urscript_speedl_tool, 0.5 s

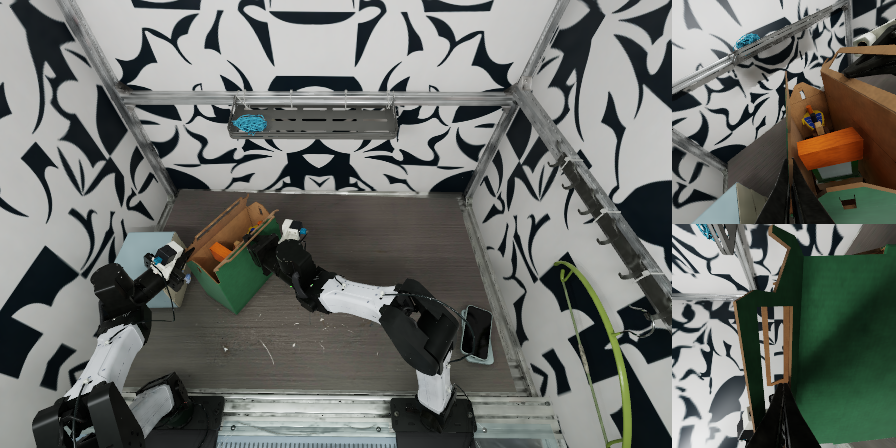R -214 648 462, -77 8 64, 6 100 -4, 0. L -363 674 443, 49 12 86, 77 41 -50, 2. Camera 914, 1 78 62, 100 -1 0

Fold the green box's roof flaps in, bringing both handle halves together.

speedl(in_tool([-0.001, -0.001, 0.026, 0.01, 0.01, 0.01]), a=5) # right
rq_move(255) # right
speedl(in_tool([0.002, 0.003, 0.000, -0.02, 0.01, 0.00]), a=5) # left
rq_move(255) # left
